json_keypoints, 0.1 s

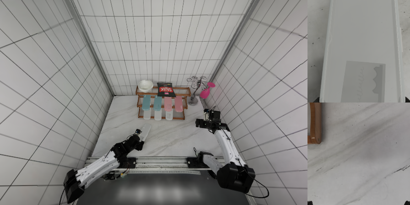R 265 -347 163, 56 -7 -82, -12 -99 0, 91. L 152 184 63, 54 -31 -78, -38 -92 10, 72. Camera -127 61 889, 65 0 -76, 0 -100 0
{"right": {"points": [197.7, -338.4, 261.5, 271.5, -291.5, 162.4, 258.7, -401.5, 162.6]}, "left": {"points": [86.5, 220.4, 156.3, 134.3, 141.1, 67.1, 169.3, 226.1, 58.1]}}

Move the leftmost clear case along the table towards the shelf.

{"right": {"points": [197.9, -338.4, 261.5, 271.7, -291.2, 162.4, 258.9, -401.8, 162.7]}, "left": {"points": [59.5, 204.2, 155.6, 123.7, 143.6, 67.1, 139.5, 211.5, 59.8]}}
